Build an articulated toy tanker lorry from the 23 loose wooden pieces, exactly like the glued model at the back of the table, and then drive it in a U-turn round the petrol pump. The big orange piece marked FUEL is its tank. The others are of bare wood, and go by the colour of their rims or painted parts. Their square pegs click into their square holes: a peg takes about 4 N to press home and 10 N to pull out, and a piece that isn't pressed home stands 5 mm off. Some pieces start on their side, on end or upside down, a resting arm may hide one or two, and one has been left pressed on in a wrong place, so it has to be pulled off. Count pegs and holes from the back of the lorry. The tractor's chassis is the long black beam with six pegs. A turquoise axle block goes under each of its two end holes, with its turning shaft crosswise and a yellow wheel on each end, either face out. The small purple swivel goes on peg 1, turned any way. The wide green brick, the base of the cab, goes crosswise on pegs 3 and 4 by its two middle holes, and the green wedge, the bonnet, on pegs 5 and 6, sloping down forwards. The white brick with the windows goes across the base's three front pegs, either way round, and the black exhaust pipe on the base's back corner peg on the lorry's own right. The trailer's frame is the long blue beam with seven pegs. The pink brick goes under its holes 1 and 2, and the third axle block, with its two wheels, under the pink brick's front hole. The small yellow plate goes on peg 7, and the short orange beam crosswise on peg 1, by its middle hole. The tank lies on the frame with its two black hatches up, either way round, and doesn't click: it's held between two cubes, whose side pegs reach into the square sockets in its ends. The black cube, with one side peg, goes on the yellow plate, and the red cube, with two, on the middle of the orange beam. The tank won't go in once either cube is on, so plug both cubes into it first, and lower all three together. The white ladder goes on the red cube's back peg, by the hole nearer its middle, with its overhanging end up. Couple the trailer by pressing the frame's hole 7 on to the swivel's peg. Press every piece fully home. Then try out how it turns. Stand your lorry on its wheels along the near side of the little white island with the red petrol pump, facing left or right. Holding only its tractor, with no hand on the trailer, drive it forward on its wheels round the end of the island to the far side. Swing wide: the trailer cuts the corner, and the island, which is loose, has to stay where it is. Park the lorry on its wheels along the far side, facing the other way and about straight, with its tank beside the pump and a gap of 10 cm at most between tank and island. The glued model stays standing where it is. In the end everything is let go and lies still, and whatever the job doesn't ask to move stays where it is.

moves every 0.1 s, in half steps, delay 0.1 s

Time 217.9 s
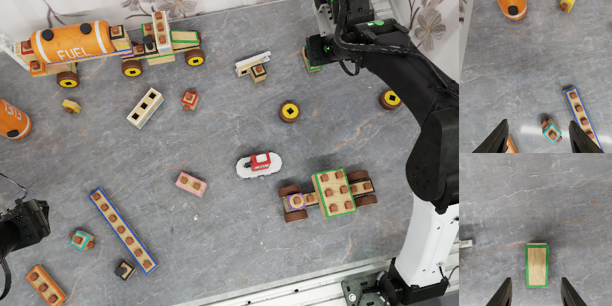C574 R556677367489587549597498525051 L407655269484587547595500532065

R494526511
R496524507
R497518503
R498510502
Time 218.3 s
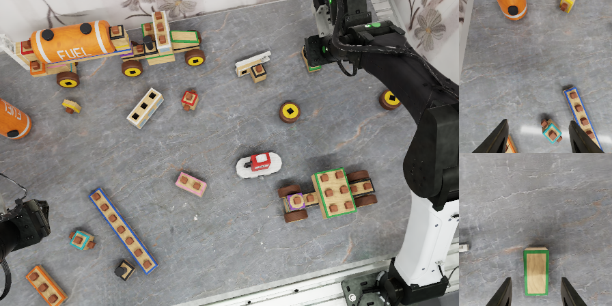C574 R556680369489586549597498524051 L407655269484587547595500532065

R497504497
R499506496
R499506494
R499502496
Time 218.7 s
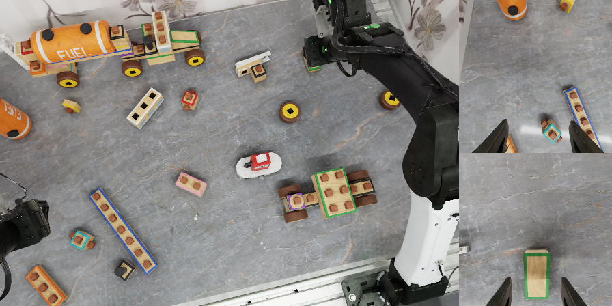C574 R556681369488586550597499525051 L407655269484587547595500532065

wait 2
R500514502
R499524504
R499526506
R499528506
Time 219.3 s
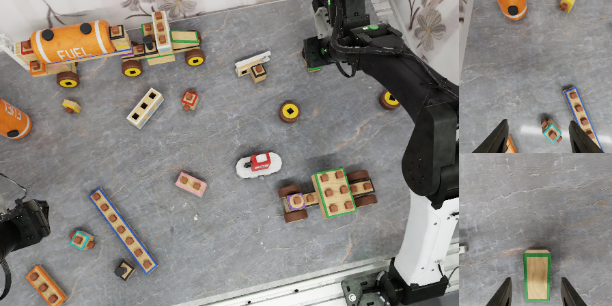C574 R556682369488586549597499525051 L407655269484587547595500532065

R498522508
R500518508
R498518510
R500518508
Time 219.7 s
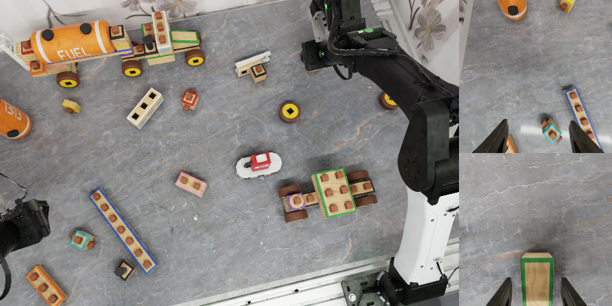C574 R556686369488587549597499525051 L407655269484587547595500532065

R500518508
R500514508
R501508506
R501504504
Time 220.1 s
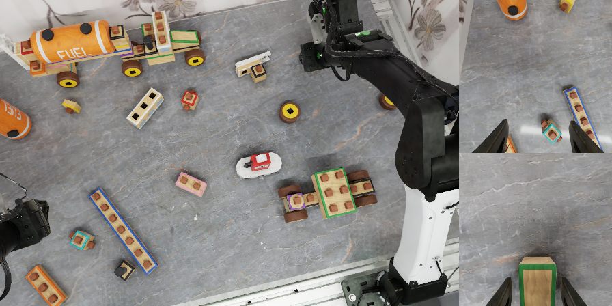C574 R556689370488587549597499525051 L407655269484587547595500532065

R501500504
hold
hold
hold
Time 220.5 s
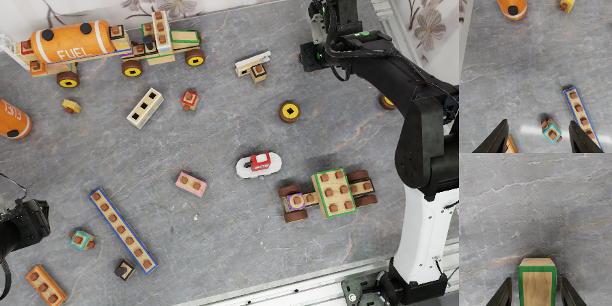C574 R556689370488586549597499525051 L407655269484587547595500532065

R500502502500500500460
R500502500500500500460
R500502500500500500468
R500500500500500500470
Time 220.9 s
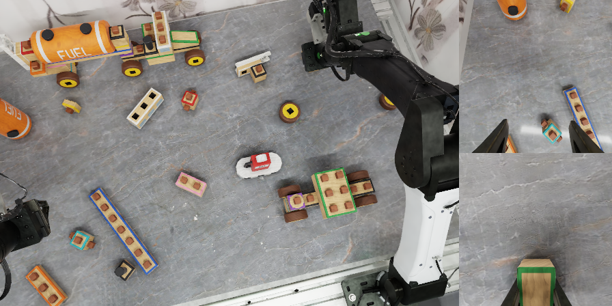C574 R556689371488586549597499525031 L407655269484587547595500532065

R500500500500500500470
R500500500500500500470
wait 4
R500484500
R500466500
R503440484497492495490
R506412471493482492490
R511392447492470488490
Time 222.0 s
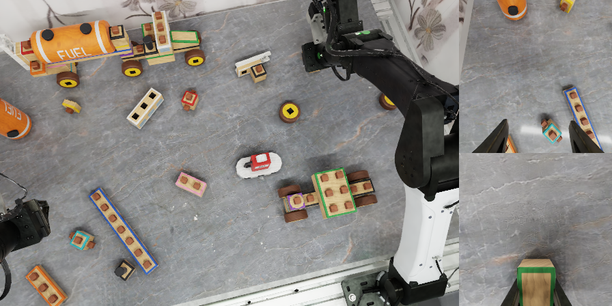C574 R556689369488588547596499526031 L407655269484587547595500532065

R514372425491460486490
R514370415495454487490
R514388407492452488490
R511426421492462490490
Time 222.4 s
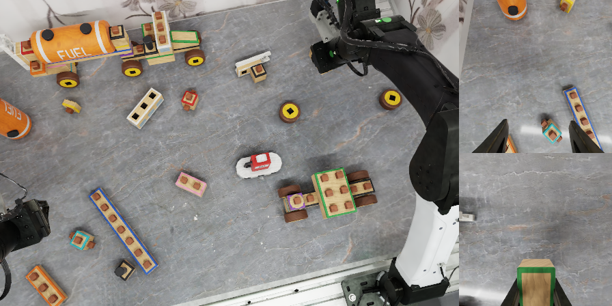C574 R558676361486590541590494543031 L407655269484587547595500532065

R512448415488460491490
R512456406486456491490
R508456424489464494490
R509444422493460496490
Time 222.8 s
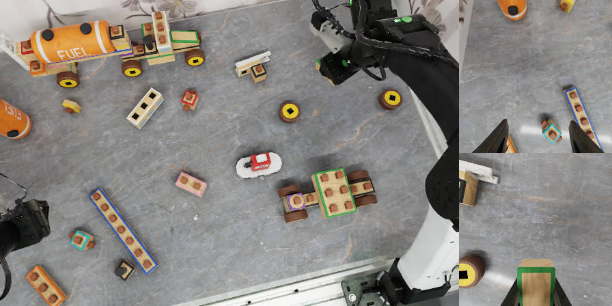C574 R560672351484594531580494560031 L407655269484587547595500532065

R509440418494456499490
R513444401492448500490
R514444395492446500490
R511448392493442503490
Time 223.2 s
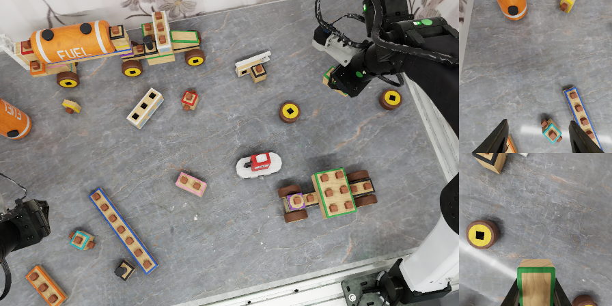C574 R563668341480595523566495575031 L407655269484587547595500532065

R507454389493440505490
R508458385492440509490
R509460383492440510490
R509462381495442513490
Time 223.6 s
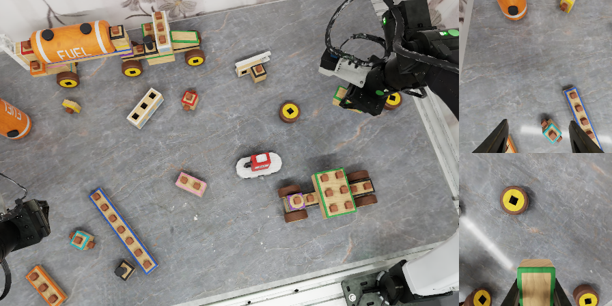C574 R566664327474596514544499590031 L407655269484587547595500532065

R506464378495442515490
R500468406497456514490
R499470408499458514490
R501474402499456516490
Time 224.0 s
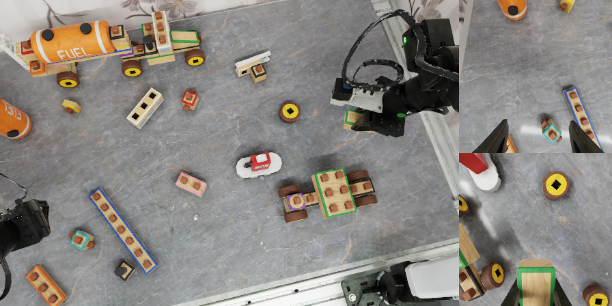C574 R568663315467594506522502598031 L407655269484587547595500532065

R502474406497462516490
R503474402499462516490
R500478396500462518490
R500482398498466518490
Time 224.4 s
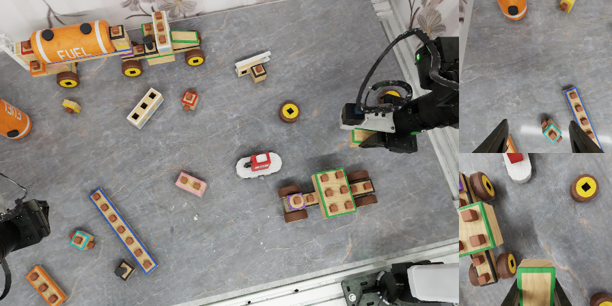C574 R570662304462593500504502600031 L407655269484587547595500532065

R499484400500468518490
R499488410500472518490
R497492411499474516490
R494486433497480514490
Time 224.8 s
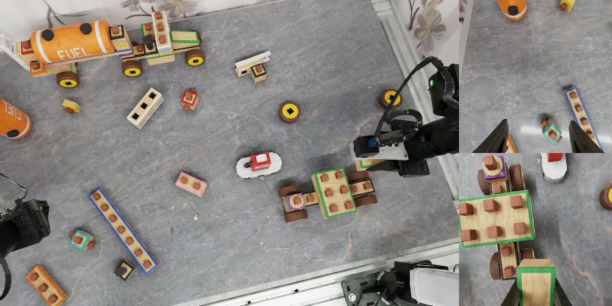C574 R572664293457590496491500600031 L407655269484587547595500532065

R489492445497484512490
R490498453497488512490
R490504451496490511490
R492500461498492510490
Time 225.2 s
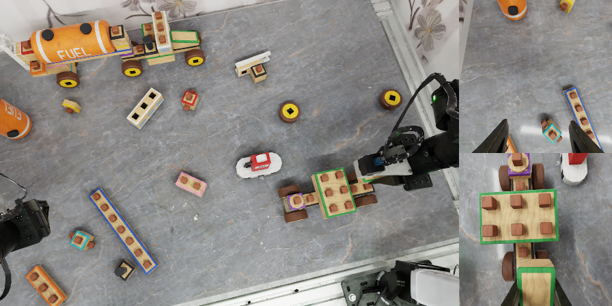C574 R573666287455589492483500599031 L407655269484587547595500532065

R490494469500494508490
R489494475500496508490
R490494479500496508490
R490498481498498508490
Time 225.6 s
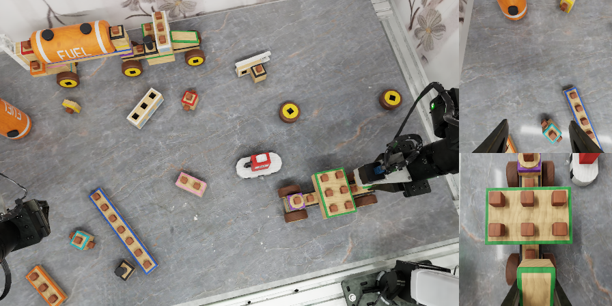C574 R573669285453588492480499598031 L407655269484587547595500532065

R490500481497498505490
R488496479497500505490
R488492479495500505490
R490488479494500507490
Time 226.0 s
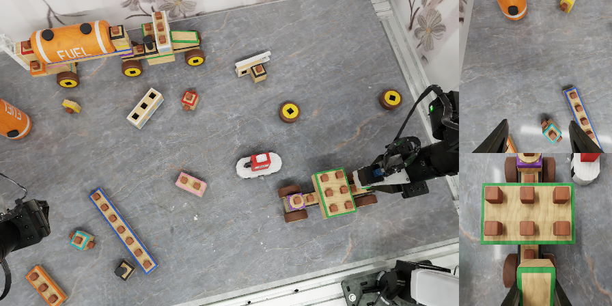C574 R573670285453588493479497598031 L407655269484587547595500532065

R490486479494500507490
R490486479492500507490
R488486479492502507490
R491486478493502505490
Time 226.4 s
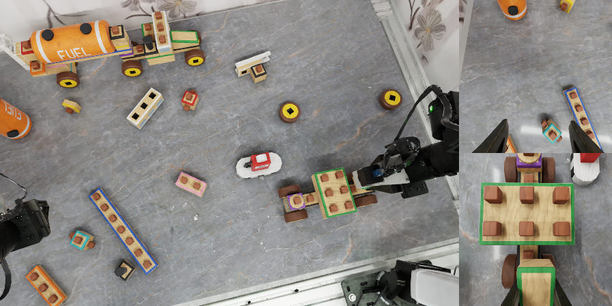C574 R573670285453588493479497598031 L407655269484587547595500532065

R492488480493500503490
R495490485
R498496491
hold
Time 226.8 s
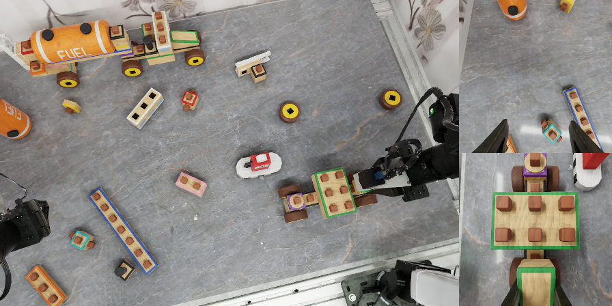C574 R572669283451587491479499598031 L407655269484587547595500532065

hold
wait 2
R496504501504502499490
R492508500506502499490
R493508503506502499490
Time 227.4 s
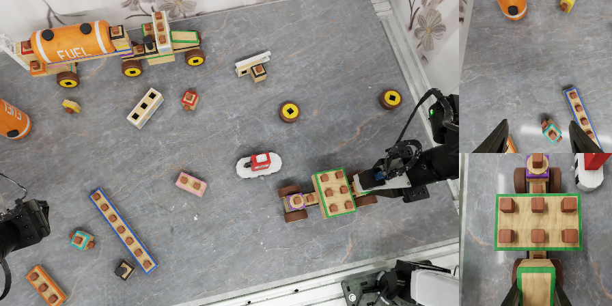C574 R572669282451587490480499598031 L407655269484587547595500532065

R490510506509500498490
R488512510511500498490
R486514507511500498490
R488510508511500498490
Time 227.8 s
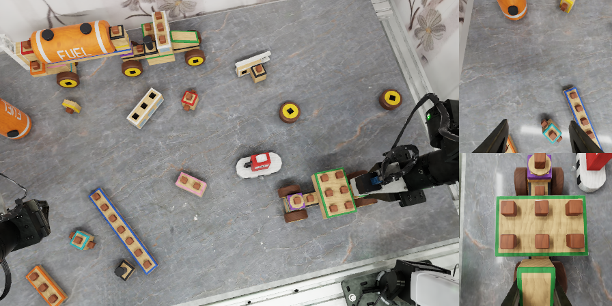C574 R571670281451587492480498598031 L407655269484587547595500532065

R494508511509500498490
R496506511506500499490
R497504512
R498504510
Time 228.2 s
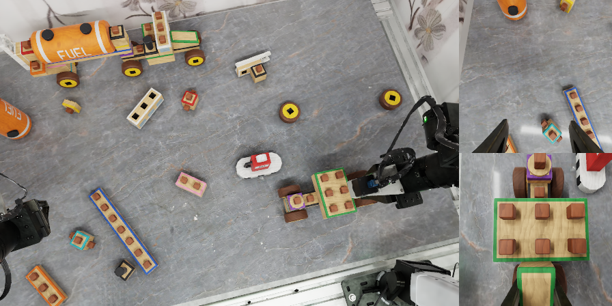C574 R570671281452587494480496598031 L407655269484587547595500532065

R496504509
R496504507
R497504503
hold
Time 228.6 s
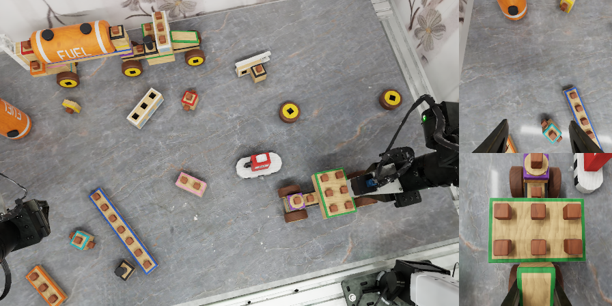C574 R570671282452588496480494598031 L407655269484587547595500532065

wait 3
R500502500
R500504498
R500506500496500499490
R500508500
R500508500494500499490
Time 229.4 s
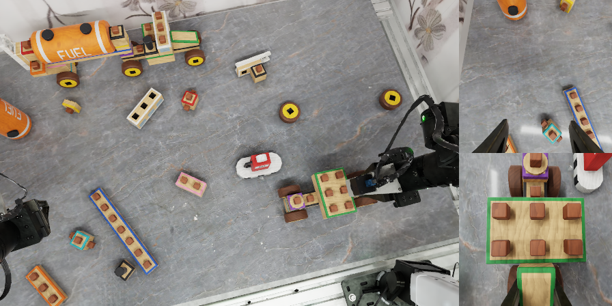C574 R569672282452588495480494598031 L407655269484587547595500532065

R502506500
R502508500494500501490
R502508500494500501490
R502506500
